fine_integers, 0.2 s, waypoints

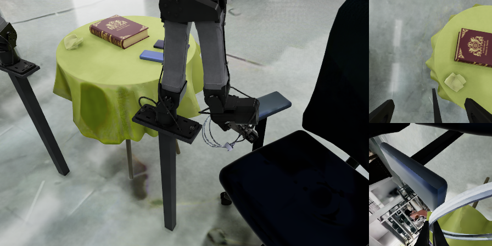R 167 -521 -15, 80 -5 -60, -51 46 -72, 6. L 275 387 318, 50 -1 -87, -2 -100 1, 92. Camera -530 -669 608, 64 31 -70, 45 -89 2
16725,-52142,-1472,-11669,19749,-6453,619,27515,38734,31788,30263,-286,8045,9200

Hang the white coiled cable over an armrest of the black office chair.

18145,-52867,-265,-11748,19153,-7742,0,27514,38735,31810,30262,-298,8057,9200
